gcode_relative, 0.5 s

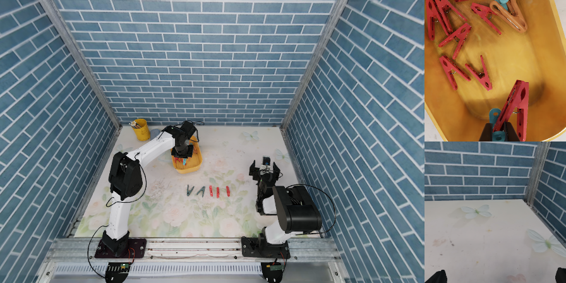R 359 -341 128, 97 -22 -13, -20 -97 11, 92. L 415 69 110, 26 -3 -97, -11 -99 0, 11. Camera -127 -67 879, 64 -1 -77, 0 -100 1

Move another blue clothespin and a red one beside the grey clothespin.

T2 G91 G1 X-98.7 Y9.5 Z-33.6 A0.9 B3.9 C2.4 S0.0
